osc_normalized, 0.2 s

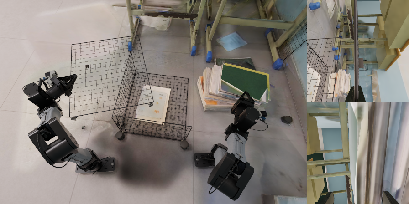R 276 -468 195, 90 -40 -15, -14 6 -99, 61. L 379 377 284, 75 -66 0, 1 1 100, 3. Camera -128 19 960, 46 -3 -89, -5 -100 0

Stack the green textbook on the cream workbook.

[0.049, 0.014, 0.027, -0.025, -0.028, 0.045, 0.12, 0.000, 0.000, 0.000, 0.000, 0.000, 0.000, 1.00]
